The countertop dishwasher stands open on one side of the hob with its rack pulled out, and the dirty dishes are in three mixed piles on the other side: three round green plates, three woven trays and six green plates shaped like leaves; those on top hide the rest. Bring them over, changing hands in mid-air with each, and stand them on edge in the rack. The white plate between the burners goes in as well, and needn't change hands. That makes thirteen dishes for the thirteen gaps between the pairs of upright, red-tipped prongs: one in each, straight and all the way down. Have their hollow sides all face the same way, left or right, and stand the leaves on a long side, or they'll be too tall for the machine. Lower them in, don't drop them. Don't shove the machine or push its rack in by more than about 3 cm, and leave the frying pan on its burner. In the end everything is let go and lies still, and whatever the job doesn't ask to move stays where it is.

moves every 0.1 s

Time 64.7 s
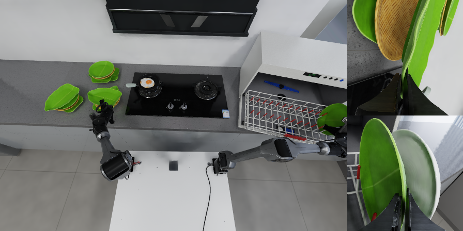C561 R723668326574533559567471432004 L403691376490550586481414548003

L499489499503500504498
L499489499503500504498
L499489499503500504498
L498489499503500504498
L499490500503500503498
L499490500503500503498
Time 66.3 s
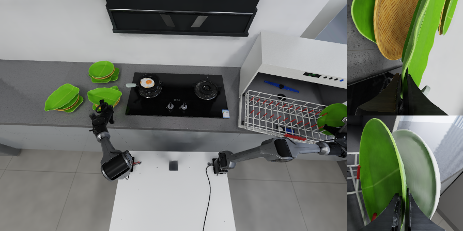C561 R723668326574533559567471432004 L403691375491549586482414547003

L499491500502500503498
L499490500503500503498
L499489500503500503498
R500500500500500500528 L502476502507500505498
R500500500500500500528 L505462504511500506498
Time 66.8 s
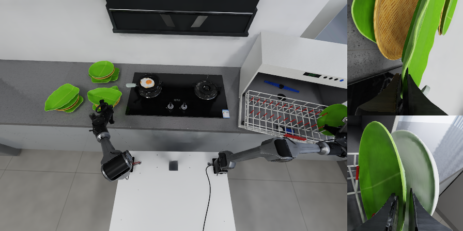C561 R724668326575533558567470432019 L403690375490548587482413546003

R500500499500500500519 L515455508513503506498
R500502500 L523453512514506505498
R493499495 L530459514512509503498
R486497490 L534465514510511503498
R478496483 L537469513509512502498
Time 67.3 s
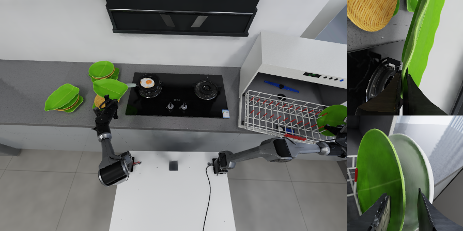C561 R722665324576531557565470430030 L415680380501539592489409539003

R473495479 L539472512508513502498
R466497491500495504510 L539475510507513502498
R461500505500492506510 L540477509506513502498
R459505521501490509506 L540479508506514502498
R460508529501489511500 L540481508505514501498
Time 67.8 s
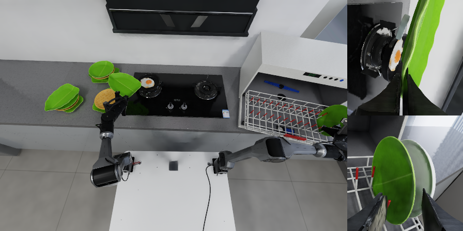C561 R709659323573532560568472432039 L433676383521536591496407537003

R462511533502489512500 L540482507505514501498
R463514536501488513500 L542482505505514501498
R463516536501488513500 L543481503505514501498
R463516535500488513500 L543481502505514501498
R463517534500489513500 L542480501505514500498
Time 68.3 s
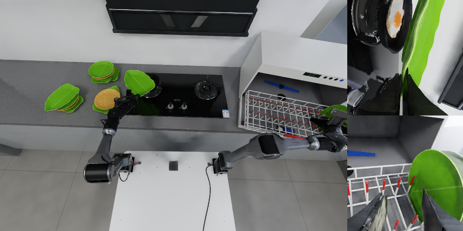C561 R696658337561537570578482440039 L452674383540535585502407537003

R463518533500489514500 L541479500505513500498
R463518533499489514500 L542477499506513500498
R463519532499489514500 L542475497507513499498
R462519531499489514500 L540472497508512498498
R462519530499490514500 L539468497509511498498
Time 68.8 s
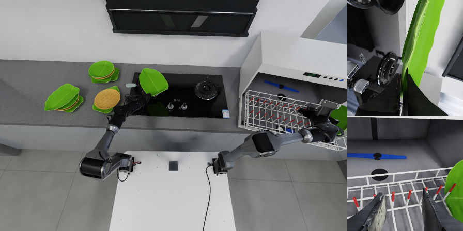C561 R682658350548542577586493450039 L470670381557532576508406534003

R462520529498490515500 L525472498508507499498
R462520529498490515500 L512477499507503499498
R461521528497490515500 L502487500505500501498
R461521527497490515500 L499493499504500502498
R461521526497491515500 L499493499504500502498
